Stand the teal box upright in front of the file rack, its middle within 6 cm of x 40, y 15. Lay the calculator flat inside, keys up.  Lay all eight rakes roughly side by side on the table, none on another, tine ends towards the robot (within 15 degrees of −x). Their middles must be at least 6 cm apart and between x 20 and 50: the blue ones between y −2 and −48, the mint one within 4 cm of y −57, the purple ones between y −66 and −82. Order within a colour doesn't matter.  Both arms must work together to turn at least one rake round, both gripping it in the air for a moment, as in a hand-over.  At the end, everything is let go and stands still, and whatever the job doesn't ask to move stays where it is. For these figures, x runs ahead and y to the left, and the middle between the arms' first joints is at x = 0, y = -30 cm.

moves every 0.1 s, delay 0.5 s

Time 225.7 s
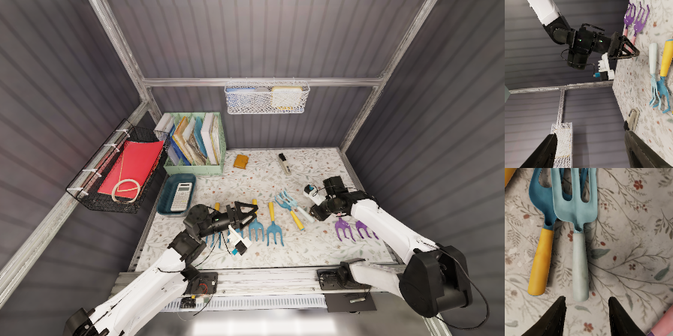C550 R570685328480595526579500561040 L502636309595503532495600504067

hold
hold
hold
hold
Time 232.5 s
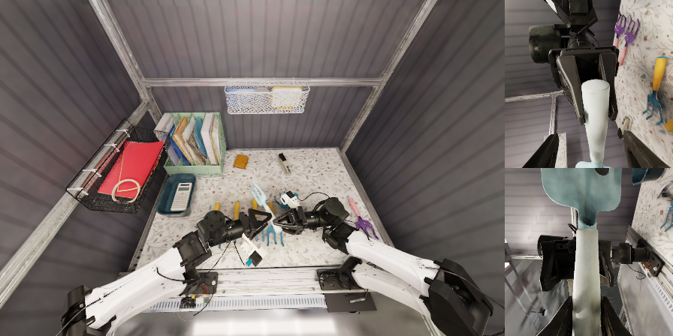C550 R515640297401497488498600498024 L516638303592517535483598497059

R499497501 L503482507503497495460
R500497501 L501490506501497498469
R500496501 L500498505499497500486
R500496501 L501498505499497500486
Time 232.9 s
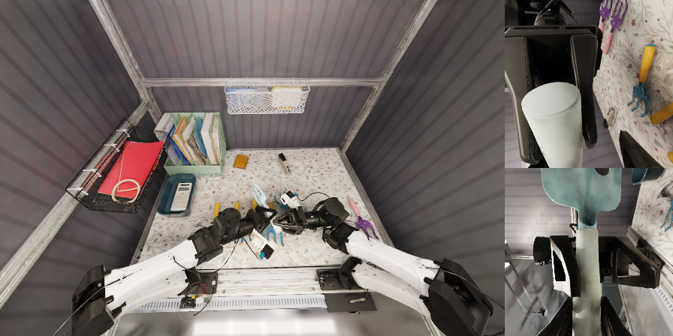C550 R515640297401497488497600498024 L518645309587525543476597492057

R500496501 L501498505499498500486
R500496501502501501533 L501498505
R501496501502501501533 L500498505
R506497502502501501524 L497497504
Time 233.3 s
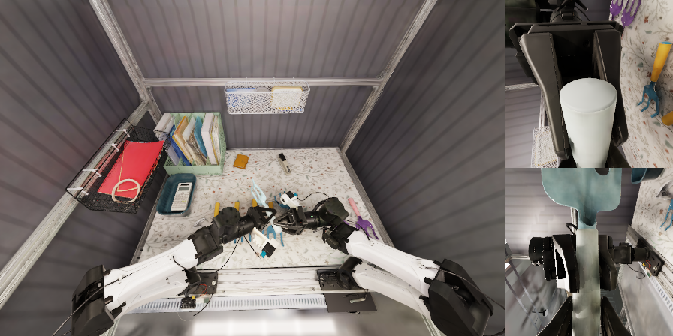C550 R515640297401497488498600497024 L519640309588520544481598495021

R511499503 L493492502
R519501505 L489489499493496494490
R526504506 L486487497485495489490
R520507509497497498500 L488489497467493480490
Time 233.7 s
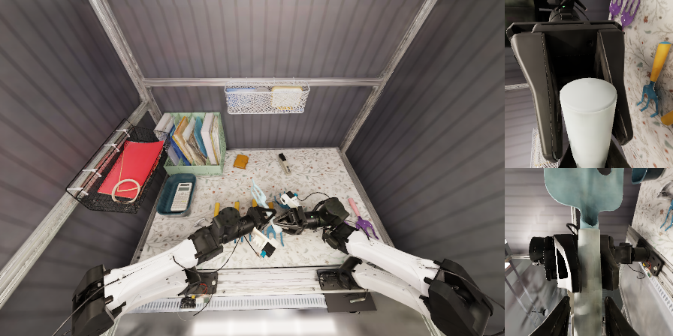C550 R515640297401497488497600498055 L519642309587521544479598494021

R512507512496495498500 L492494499451492472490
R501507516496494498500 L495497501437491467490
R496503522497495499500 L498496501430491463490
R493495525499496500500 L500491500426491460490
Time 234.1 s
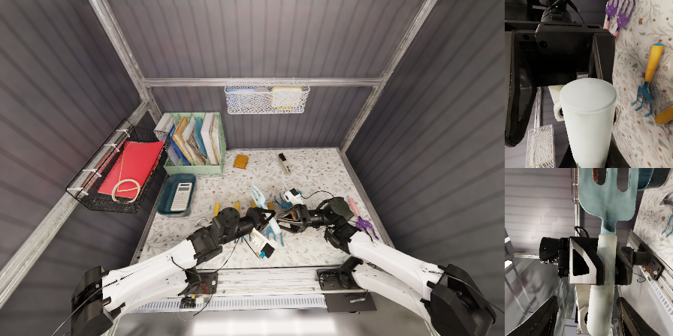C550 R520638300400495492495600502056 L517640308587521544482598488021

R493493527 L501488500424492459490
R494494525 L501487500422492460490
R494497523499498499500 L502487501421493460490
R496499517 L502487500420494462490
